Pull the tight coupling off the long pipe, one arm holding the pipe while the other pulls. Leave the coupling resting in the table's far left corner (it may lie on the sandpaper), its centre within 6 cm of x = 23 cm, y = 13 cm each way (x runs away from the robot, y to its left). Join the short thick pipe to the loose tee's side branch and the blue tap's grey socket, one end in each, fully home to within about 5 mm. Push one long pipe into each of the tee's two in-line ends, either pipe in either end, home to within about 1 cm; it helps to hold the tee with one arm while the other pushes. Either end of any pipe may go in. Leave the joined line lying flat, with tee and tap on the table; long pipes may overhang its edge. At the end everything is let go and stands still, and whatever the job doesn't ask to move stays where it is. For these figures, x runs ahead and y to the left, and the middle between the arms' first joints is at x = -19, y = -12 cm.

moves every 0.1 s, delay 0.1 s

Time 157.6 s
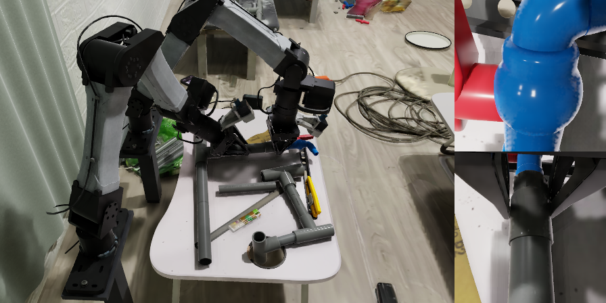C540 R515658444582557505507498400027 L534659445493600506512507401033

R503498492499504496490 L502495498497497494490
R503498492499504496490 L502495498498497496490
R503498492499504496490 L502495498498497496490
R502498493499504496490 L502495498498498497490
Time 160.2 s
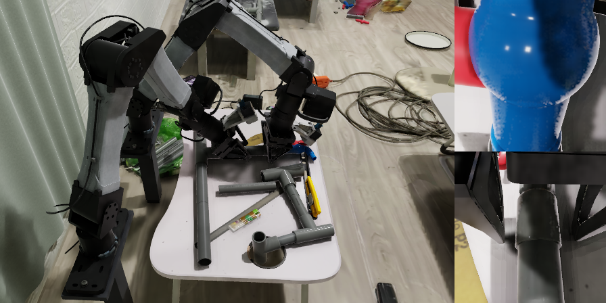C540 R515660445577563505507500400056 L529662444478598503512506401055

R498497495 L518492501501501493500
R498489495 L517484500501501493500
R498476495 L515472500500501494500
R498463496 L509462501501501495500
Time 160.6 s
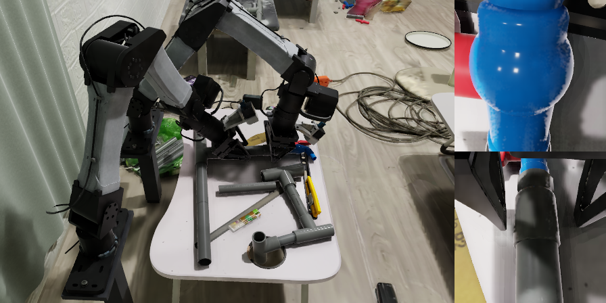C540 R515660444576565504506499400056 L531661443481598502512505401055

R496446490500496502500 L501446509501502493500
R496430487504492502500 L493434517500502490500
R493425476505487504500 L487423528499503484500
R487433465503484507500 L484420538499503479500
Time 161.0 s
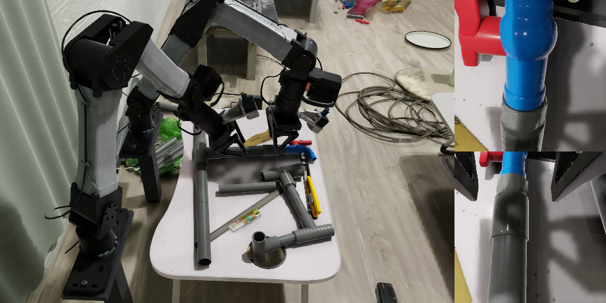C540 R513650438571570504509496401057 L532650444485599501512503401055

R481442461499486509500 L477427543500503479500
R478444465498489510500 L475434542501504479500
R477440470498493509500 L471441540502504480500
R479431473500498507500 L467444538503504481500
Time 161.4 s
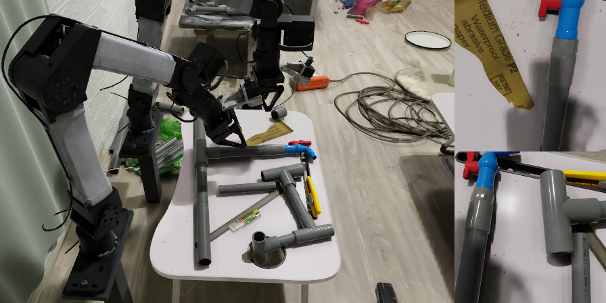C540 R509634424562578509517498401057 L524628456505600499512498401055

R480425472501501506500 L464445538504503481500
R480426468500503506500 L463445537504503482500
R478428464499504506500 L461446537504503482500
R476430462499505507500 L460448536504504483500
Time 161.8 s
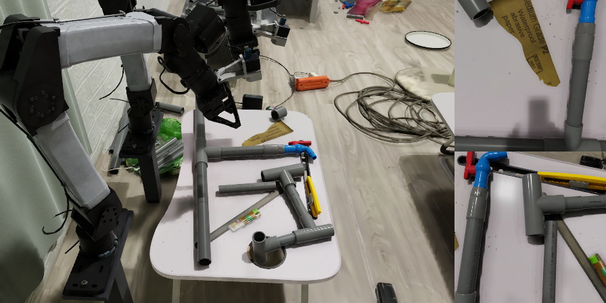C540 R505613417556583507516498401057 L513612468522598500513498401055

R474431461499505507500 L459449535504504483500
R474431460500506506500 L459448532504505482500
R478454471499504505500 L474460518503506486500
R483477481499502504500 L487473505503508489500
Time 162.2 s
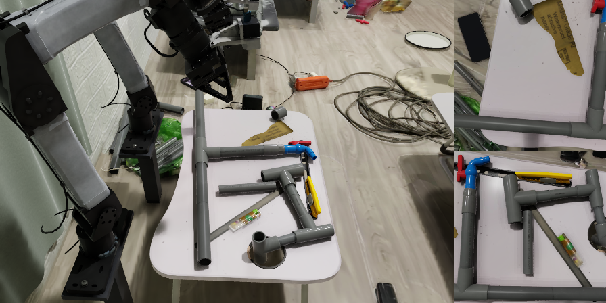C540 R501592407551586504509499400057 L499598481535594504517498401055

R488495490498500503500 L498486495502509494500
R493494496 L502491497502506495500
R498490499503500496500 L503490498502504494500
R499487500504500495500 L503489500502503493500
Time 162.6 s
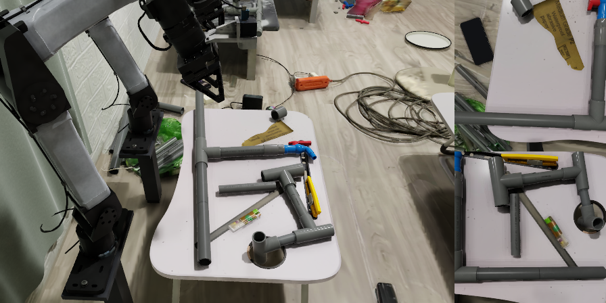C540 R497591404545589499508495400057 L497595481537593502512498401055

R500487500504500495500 L503489500502502493500
R501488500504500495500 L503490500502501494500
R501490501503500495500 L503492501502500495500
R502493502502500496500 L503496502501500497500
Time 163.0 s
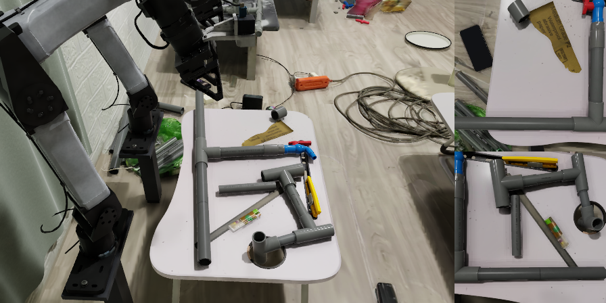C540 R497590403546589501508497400057 L497593481541591502509499400055

R503496502 L502499501
R503498502
R503500501
hold
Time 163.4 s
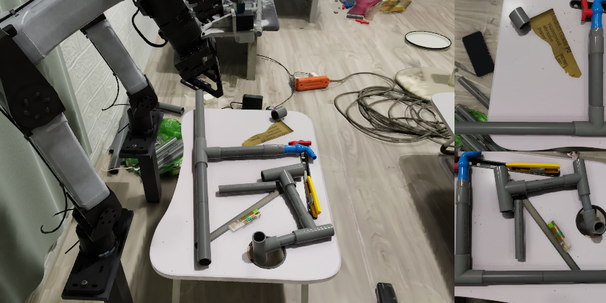C540 R497588403548587503508499400057 L498592481543590503508499400055

hold
hold
hold
hold
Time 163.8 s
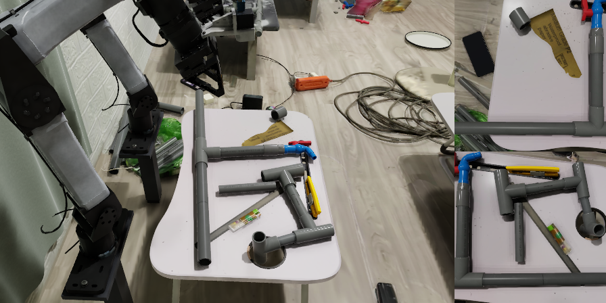C540 R498588403549587503508499400057 L498592481543590503508499400055

R498510494498492502500 L497509506499491502500
R497518489497484504500 L494517512498483503500
R495526484496477505500 L491524517497476504500
R494525485496473505500 L489527519497473504500
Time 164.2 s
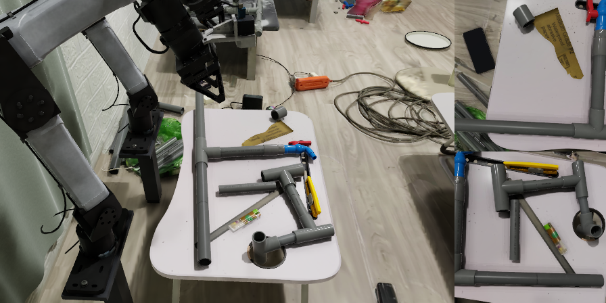C540 R498591401548588503513496401057 L497595482541591504516498401055

R493525490497470505500 L490526520497471504500
R494525493497468505500 L490526521497470504500
R494527493498468505500 L490525522497470504500
R494526493498467505500 L489526522498470504500
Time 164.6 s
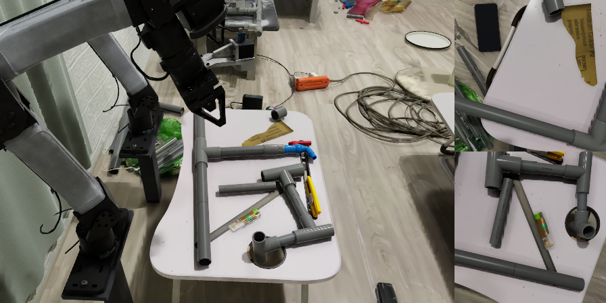C540 R496599393541591508535492407057 L494603487535593509541494409055

R493526493499467505500 L489526521498470504500
R492525493499466504500 L489526520498470504500
R492526493499466505500 L488526521498470504500
R491526493499466505500 L488526521498470504500
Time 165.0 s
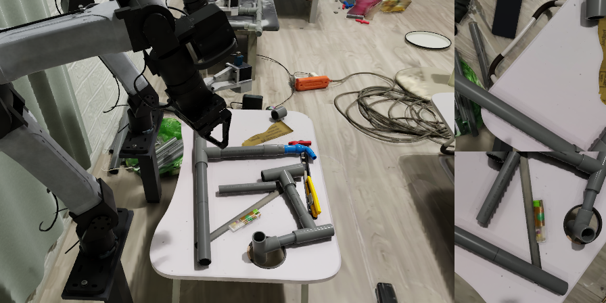C540 R496608387533593512558490419057 L491611493528595514565492424055

R491525493499466505500 L487528521498470505500
R490527493500466505500 L488529521498470505500
R490528493500466506500 L487530521497470506500
R490529493500466506500 L487530521497470506500
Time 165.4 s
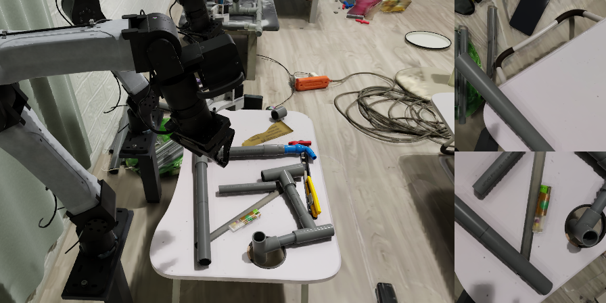C540 R494615381525595516578490438057 L488618498521596518583492445055

R490529493500467506500 L487529520497470506500
R490529492500467506500 L486530519498470507500
R489529491501468507500 L485530519498470507500
R489529491501468507500 L484530518497470507500
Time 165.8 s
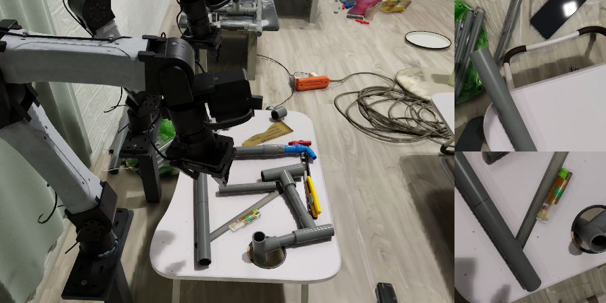C540 R493623376516597516592492462057 L486626504512598518596493471055

R488529491501468507500 L485532517497472507500
R488529491501468507500 L485534515498474507500
R488531493501472507500 L487541510499481506500
R488534493501476506500 L488546507500486506500
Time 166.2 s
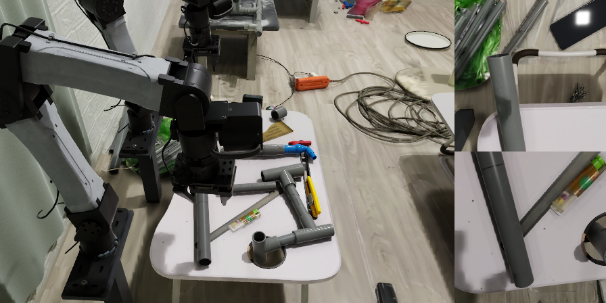C540 R493632371506599516599495489057 L483635509504599516600496497055

R488526497502483505500 L491535504500491505500
R490531499502488504500 L494535504501494504500
R492536501503492504500 L495536504502496503500
R490533502503495505500 L492532502502497504500
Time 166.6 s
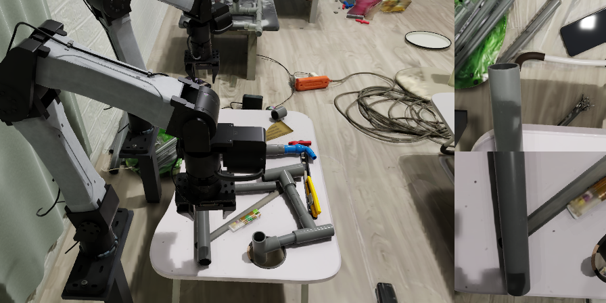C540 R492640369502599515600497505057 L482646510502599515600497504055

R492532502503497504500 L492529501501498504500
R495528503503498502500 L494523502502498503500
R493528503504499503500 L493522502502498504500
R492526503504499503500 L491522500501498505500
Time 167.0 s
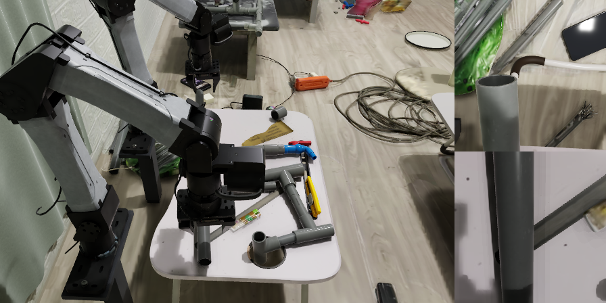C540 R492650368501599514600498508057 L483654510503599515600496505055

R492522503504499503500 L490521499500498505500
R492519504504500503500 L490519499500498505500
R491515504504500504500 L489519498500498505500
R489514504504500505500 L490518498500498505500
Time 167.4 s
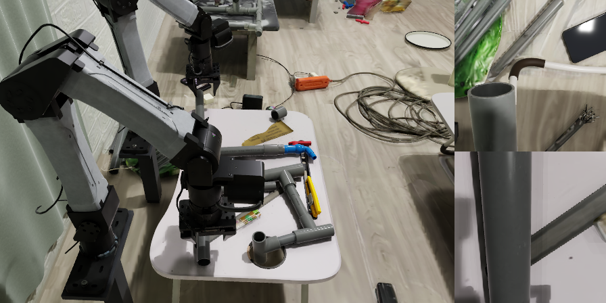C540 R492656368502599514600497508057 L483657511503599516600496505055

R488513504504500505500 L490518498500498505500
R487514504504500505500 L490518498500498505500
R487515504504500505500 L490518498500498505500
R488514504504500505500 L490518498500498505500
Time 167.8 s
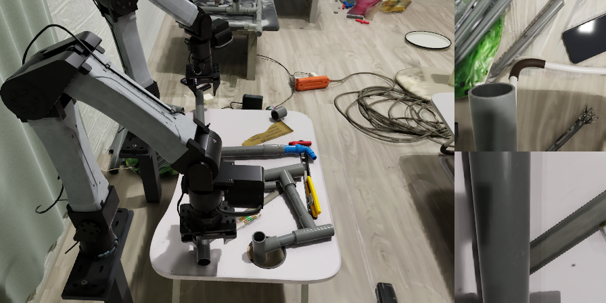C540 R492658368502599514600496508057 L483657511503599516600496505055

R488510504504500505500 L490518498500499505500
R488507504504500505500 L490518498500499505500
R487506504504500505500 L490518498500499505500
R486505504504500506500 L490518498500499505500
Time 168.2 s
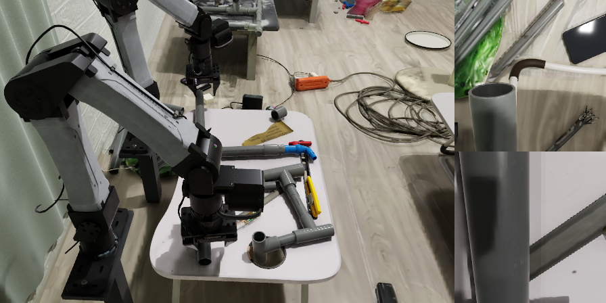C540 R493660368503599514600496508057 L483657511503599516600496506055

R485505504504500506500 L490518498500499505500
R485505504504500506500 L490518498500499505500
R486505505504499506500 L490518498500499505500
R489503506504499505500 L490517497499499505500
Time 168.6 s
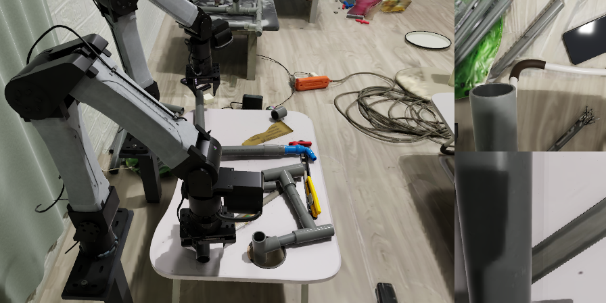C540 R492661368502599514600497508057 L483657511503599516600496506055

R492500505503500503500 L490517497499499505500
R495499503 L490517497499499505500
R497499502 L490517497499499505500
L490517497499499505500
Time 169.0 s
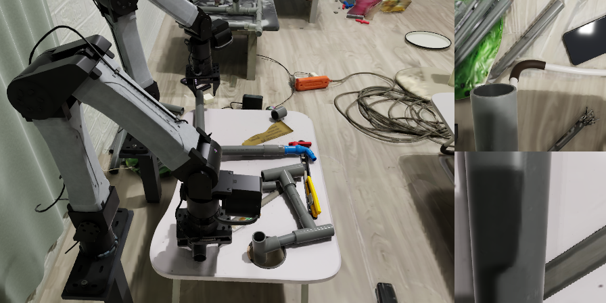C540 R489662369498599517600501509057 L483657511503599517600496506055

L490517497499499505500
L490517497499499505500
L490517497499499505500
L490517497499499505500
L495505498499499505500
L500494500499499505500
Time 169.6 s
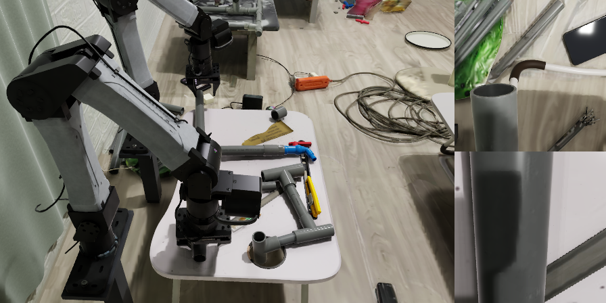C540 R489662369498598517600501509057 L483657511503599517600496506055

L496491500499499505519
L490490499499498505519
L479495492498499506510
L474497487498499506500
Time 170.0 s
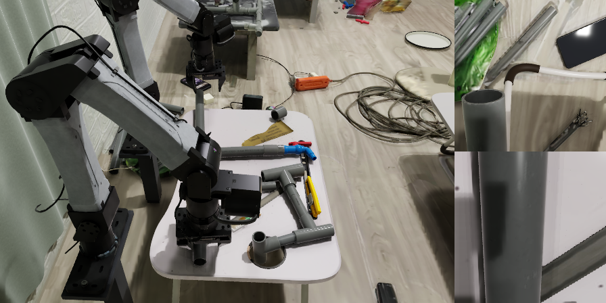C540 R489661369498598517600500509057 L484654513503598517600496506074

L478501489499499505500
L481509489498500506500
L484516491498501506500
L486518493498501506500
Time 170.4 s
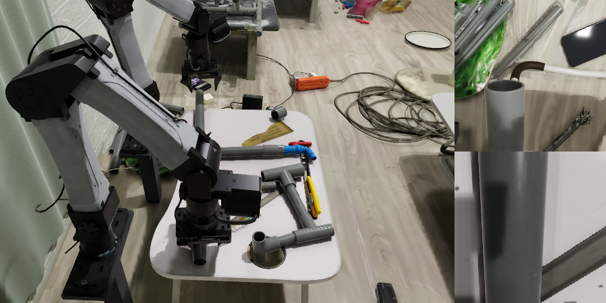C540 R489661369498598517600500509057 L481653511503598518600495507074

L488518494498500506500
L491514496499500505500
L491514496499500505500
L490515495499500505500
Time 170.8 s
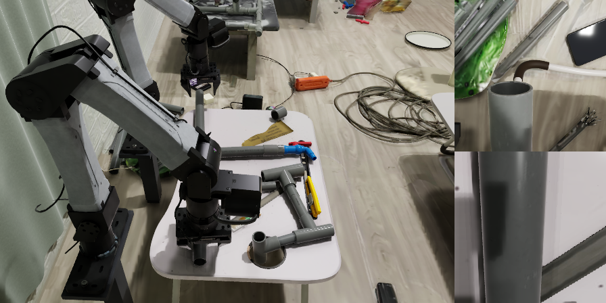C540 R489661369498598517600500508057 L481656511503598517600496507074

L489516495498500506500
L489517494498500506500
L489514495498500505500
L489511495499500505500
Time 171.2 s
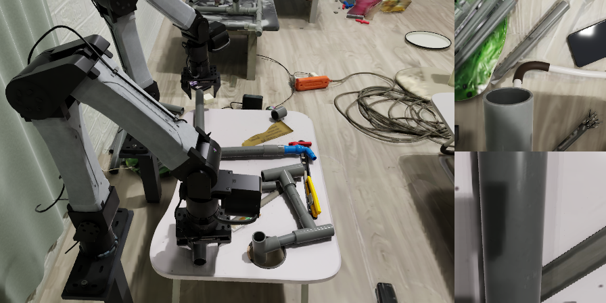C540 R489661369498598517600500508057 L481659511503598517600496507074

L489508495499500505500
L489508494498500506500
L489508494498500506500
L488508493498500506500
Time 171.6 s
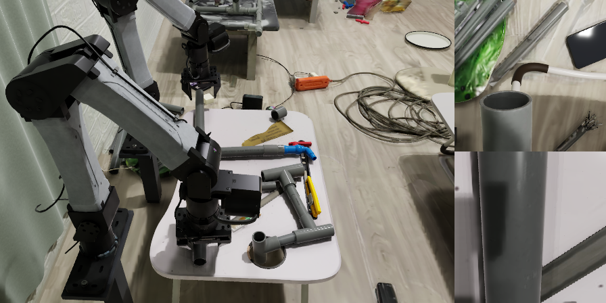C540 R489661369498598517600500508057 L481660511503598518600496507074

L489506494498500505500
L492503496499500504500
L495501499
L497501499
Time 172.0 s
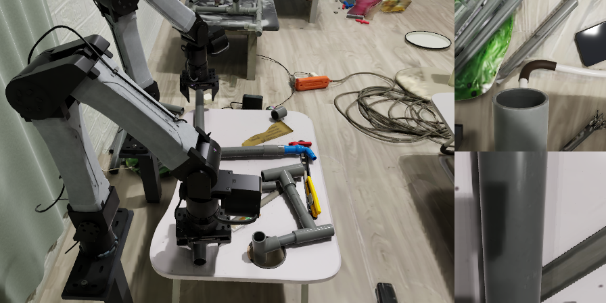C540 R489661369498598517600500508057 L479661510500599516600499507074

L498501499
hold
hold
hold
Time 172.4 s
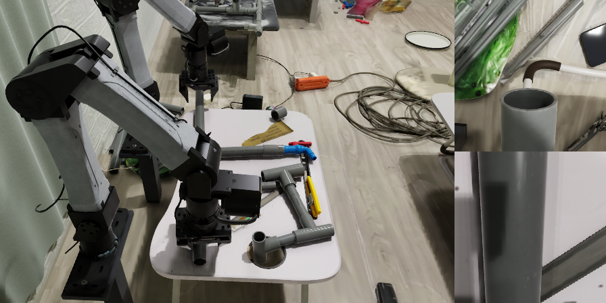C540 R489661369498598517600500508057 L478661510498599516600500507074

hold
R496500500 L500500500500500500460
R491500500 L499500500500500500460
R492500500500499500460 L500500500500500500460
R496500500500499500460 L500500500500500500465
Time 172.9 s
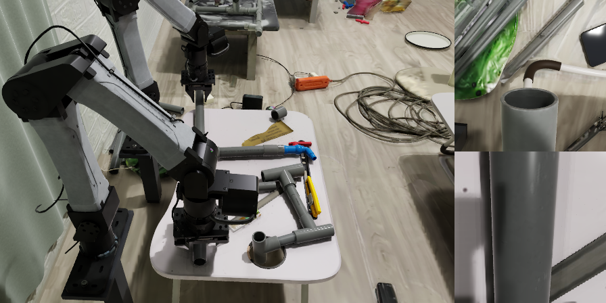C540 R488661369499598517600500508047 L478661510498599516600500507031

R499501499500499501462 L500500500500500500474
R499501500500500501474 L500500500500500500474
R499501500500500501474 L500500500500500500474
R499501500500500501474
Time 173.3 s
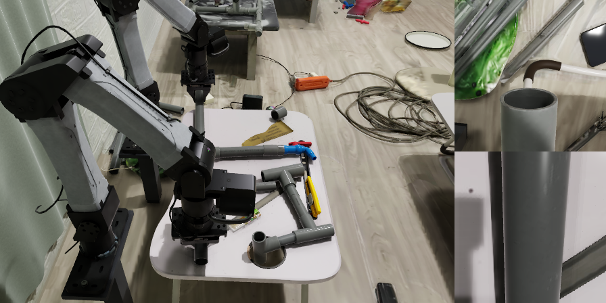C540 R487661369499598517600500508027 L478662510498599516600500507027

R499501500
R498501500 L500501500
R499501501 L500500497
R498500503 L500499495
R498499505 L500498493
R498498506 L499498491
R498499507 L499499489
R498500508 L499500488
R499499508 L499498489
R499497508 L499497489
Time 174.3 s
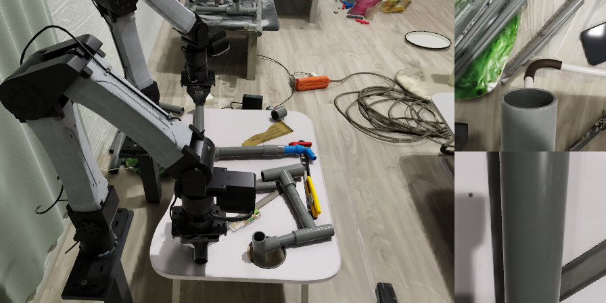C540 R487661370499599516600500508027 L478661508498598518600501507027

R499499508 L499500489
R499501508 L499503489
R499500508 L498502489497499499490
R498498508 L499500489497499499490
